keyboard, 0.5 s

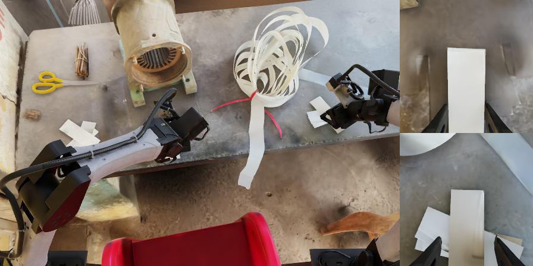R 409 844 453, -29 85 44, 84 1 55, 60. L -82 841 359, -9 89 46, 99 3 14, 42. Camera 866, 0 91 41, 100 0 0

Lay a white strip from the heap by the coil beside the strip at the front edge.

R> x1 L> x6
